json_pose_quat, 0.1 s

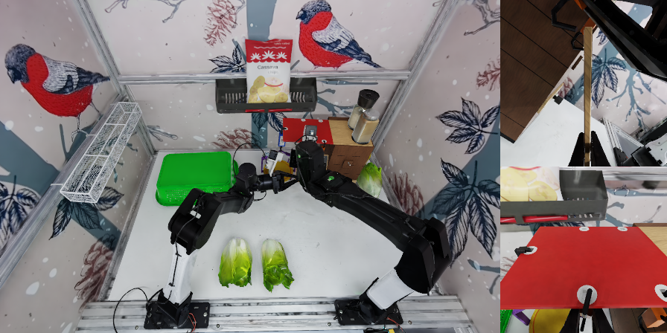R 449 -125 318, 96 -13 -25, -14 -99 0, 12. L 383 -100 222, 6 -99 8, -79 0 61, 5. Camera -130 67 884, 66 0 -75, -2 -100 -1
{"right": {"position": [0.449, -0.125, 0.318], "rotation": [0.044, 0.788, -0.052, 0.612], "gripper": 0.012}, "left": {"position": [0.383, -0.100, 0.222], "rotation": [0.649, 0.618, -0.279, 0.345], "gripper": 0.005}}

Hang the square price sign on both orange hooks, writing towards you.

{"right": {"position": [0.450, -0.124, 0.313], "rotation": [0.039, 0.786, -0.051, 0.615], "gripper": 0.000}, "left": {"gripper": 0.000}}
